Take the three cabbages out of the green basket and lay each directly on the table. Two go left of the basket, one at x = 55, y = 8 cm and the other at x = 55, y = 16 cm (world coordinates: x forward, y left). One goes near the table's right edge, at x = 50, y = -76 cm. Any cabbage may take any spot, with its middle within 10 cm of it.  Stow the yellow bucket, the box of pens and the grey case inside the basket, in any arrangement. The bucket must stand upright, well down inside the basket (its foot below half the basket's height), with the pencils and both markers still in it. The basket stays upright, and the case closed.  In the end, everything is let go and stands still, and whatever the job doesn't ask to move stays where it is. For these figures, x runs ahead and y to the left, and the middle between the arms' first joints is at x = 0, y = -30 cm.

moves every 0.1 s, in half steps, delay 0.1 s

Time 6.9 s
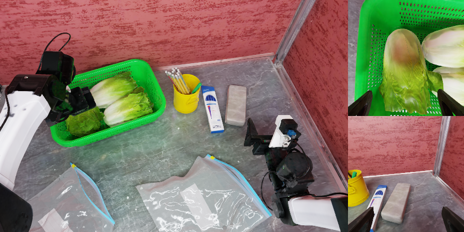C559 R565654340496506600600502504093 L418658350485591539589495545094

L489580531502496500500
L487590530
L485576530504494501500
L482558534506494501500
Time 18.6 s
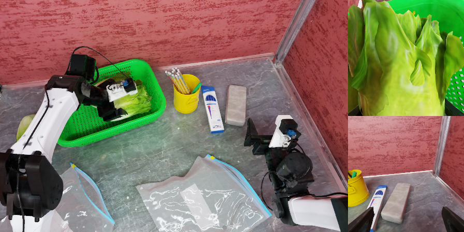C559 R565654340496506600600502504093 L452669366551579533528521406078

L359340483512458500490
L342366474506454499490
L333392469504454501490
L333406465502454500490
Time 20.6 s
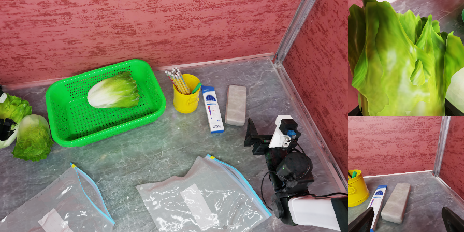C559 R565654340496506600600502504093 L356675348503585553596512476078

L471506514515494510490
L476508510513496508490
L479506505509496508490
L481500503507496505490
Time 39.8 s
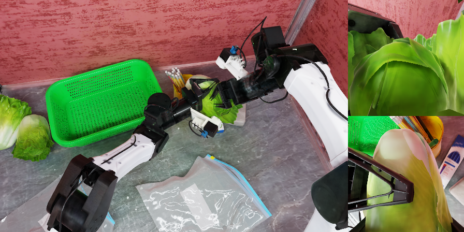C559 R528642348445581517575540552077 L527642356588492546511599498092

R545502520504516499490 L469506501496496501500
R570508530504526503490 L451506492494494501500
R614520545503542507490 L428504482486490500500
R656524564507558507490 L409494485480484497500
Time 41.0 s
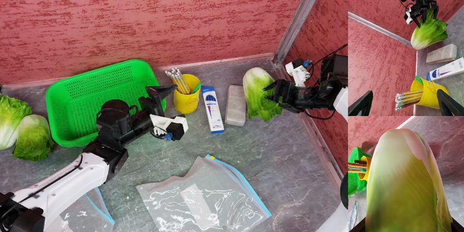C559 R571659362442566548577564506077 L496634342579511561523587455092

R600562545504536503490 L318544483418434483500
R591558539506532501490 L319548479418430483500
R578554531505526497490 L320552473420426481500
R569554527503524494490 L319556467420424479500
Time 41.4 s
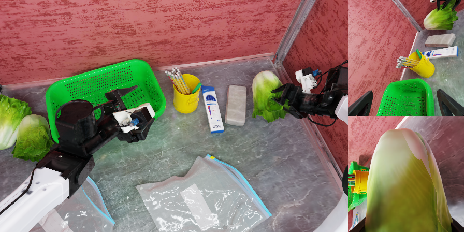C559 R580668366442561554572570498077 L472631338562526574545565439092

R561550522504522490490 L318560462423420477500
R556550517502520488490 L316564460423416475500
R554536515502518488490 L321560455427412474500
R556524515500518488490 L321550453431410473500
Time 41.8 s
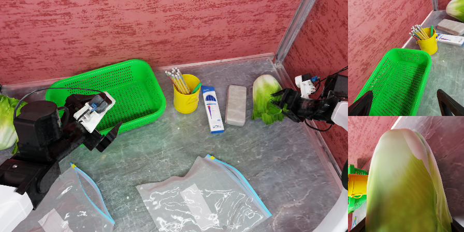C559 R581675367442559556570571497077 L446633332537547580576534444093

R555516513500518488518 L325532453438406472500
R553516511500518488518 L326522451442402470500
R553516511498518488516 L334522449448402473500
R551518508496518487500 L341526446450404474500
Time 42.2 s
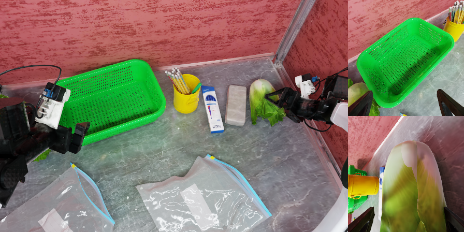C559 R582674368442558558570572498092 L426633328516561577595512471092

R548522506494518487500 L365532448458420481500
R538522504494514487500 L384536455464434486500
R524520504494510489500 L418544467471456493500
R514514502495506493500 L443540477478472498500
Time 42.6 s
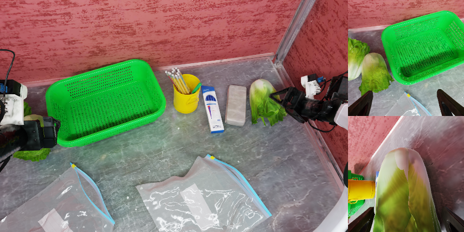C559 R587676369448560560572569493092 L409632322498572569600497506093

R508508501497504495500 L460532485483482503500
R504502501 L463524490489486504500
L463522492489486506500
L462520494491486507500
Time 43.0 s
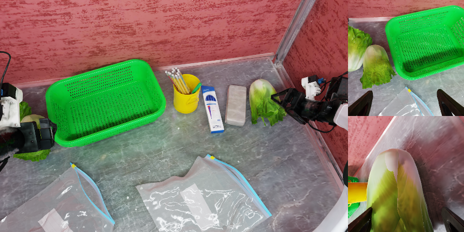C559 R588677369450562560573567491092 L408633320497575567600496509093

R498496500 L468518495491488505500
R498496500 L480512497495492503500
R498496502 L490504498
R498496500
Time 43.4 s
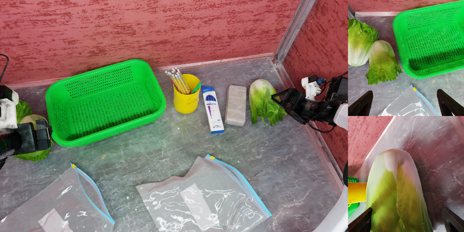C559 R588677369451562561573567491092 L404636320492577563599499514093

R498496500
R498496500
R498496500
R498496500
R502478490501502496500
R505462479501506492500
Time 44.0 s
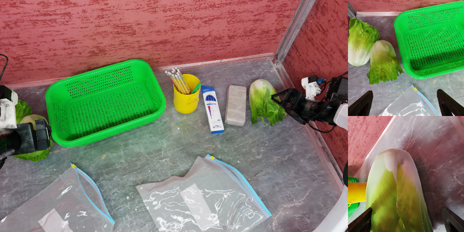C559 R588678369450563560573567490092 L404636320491577563599499515093

R497440469501512480500
R488418462503516468500
R465410468503520454500
R441416476501520443500
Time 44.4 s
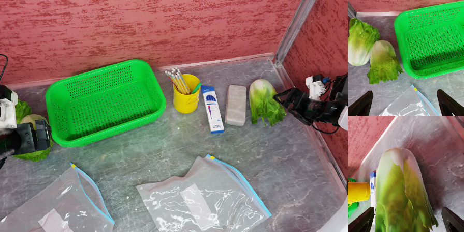C559 R587667364461567564580559487092 L404636320491577563599499515093

R408442491497520433494
R397464499494522424494
R399496512495526420492
R411508524501528419495
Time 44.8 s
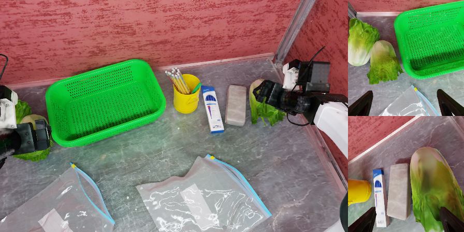C559 R564660364484576563595530488085 L404636320491577563599499515093

R446508532507528434500
R473516532506526448500
R507510519505522466500
R524496512505520479500
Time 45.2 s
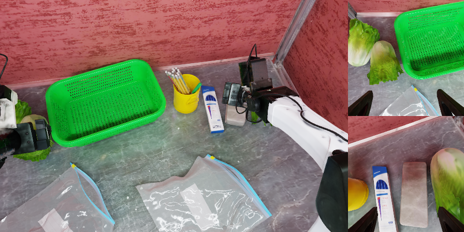C559 R552663368507577564599504484083 L404636320491577563599499515093

R525486506506514487500
R517486507507510493500
R511490506505508495500
R510490504505508495500
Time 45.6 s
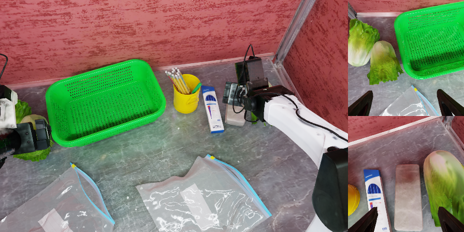C559 R554662368513576564598500481083 L404636320491577563599499515093

R508490503505506497500
R504494503
R499494504
R497494504
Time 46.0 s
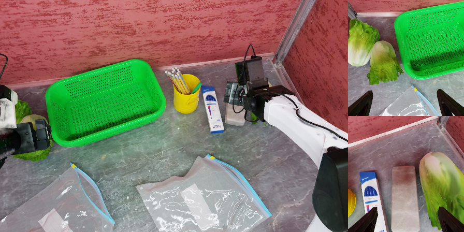C559 R555662369516575564597498478083 L404636320491577563599499515093

R495496503
R496496501
R496498501
R496498501
hold
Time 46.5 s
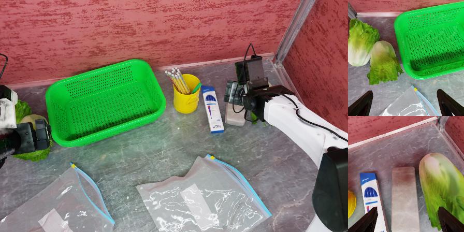C559 R555661369516574565597499477083 L404636320491577563599499515093

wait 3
R501528508
R499558516500502500500
R500590522496502499500
R505618521492504499500
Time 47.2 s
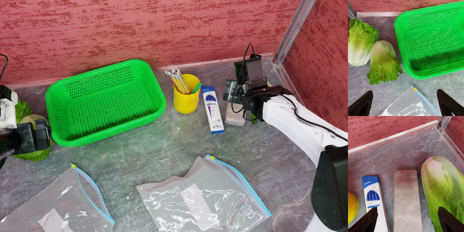C559 R554663371515573567597500478083 L404636320491577563599499515093

R508616515490506498500
R510600514494506501500
R510578514498506502500
R512568512
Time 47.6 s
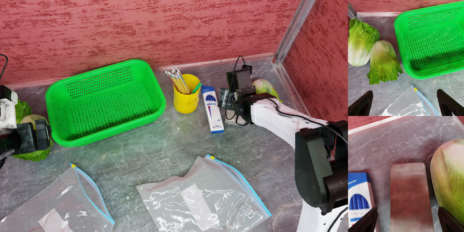C559 R554678375516575564597499477083 L404636320491577563599499515093

R513564508
R514564502
R513564494490502498500
R513564484486502500500
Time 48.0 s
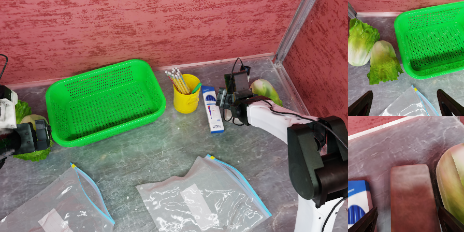C559 R553681379517571568597501475083 L404636320491577563599499515093

R512564478484502499500
R512564476482500499500
R510566475482500501500
R510566473480500501500
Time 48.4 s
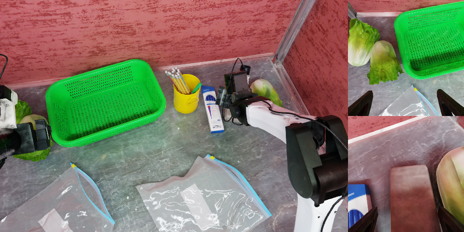C559 R553681380518570569597501475083 L404636320491577563599499515093

R511564471480500499500
R511564471480500499500
R511562471480500499500
R511562469480500501500
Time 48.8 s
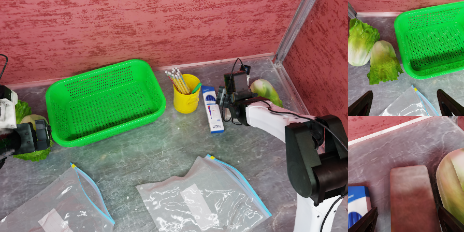C559 R554681381518569570597501474083 L404636320491577563599499515093

R509562469478498500500
R509562467478498500500
R509562467478498500500
R500500500500500500500
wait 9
R503494496494498501500
R507488497488496500500
R511488496482494499500
R515490492480494499500
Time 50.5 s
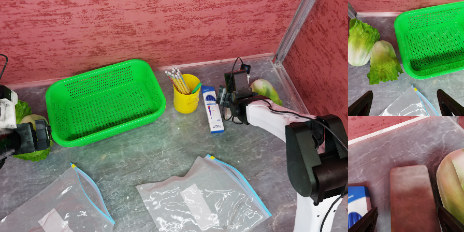C559 R554681381517571568597501475083 L404636320491577563599499515093

R515502494486494498500
R513514494492496497500
R508516499
R501506508507498497500
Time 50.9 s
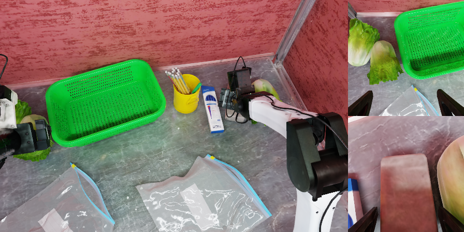C559 R556687378515579560597500476083 L404636320491577563599499515093

R497492518513498496500
R497490520515498496500
R499492516513498496500
R500494510509498495500
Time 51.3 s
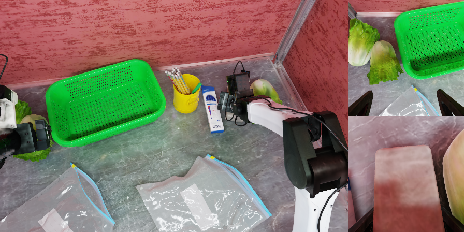C559 R555690379514578561597500477083 L404636320491577563599499515093

R501494506505498495500
R500494502
R500496500
R500496500
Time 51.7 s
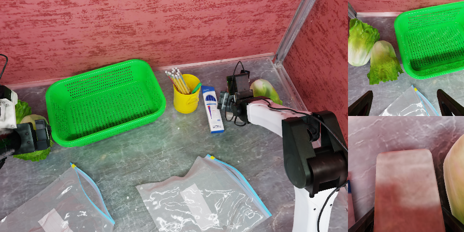C559 R556690380515577562597500477083 L404636320491577563599499515093

R500496500
R500494500
R500496500
R502496500
R504496501
R504496499
